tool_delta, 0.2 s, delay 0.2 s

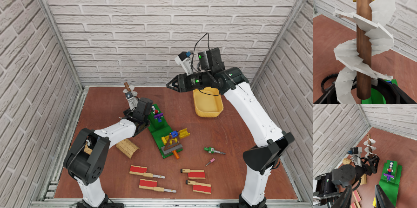R 66 520 528, -77 53 36, 62 46 64, 38. L -97 741 589, -20 49 85, 89 -27 36, 79. Camera 901, 0 77 63, 100 0 0

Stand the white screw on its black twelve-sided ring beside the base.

R500500500500500500498 L520543437487524531458
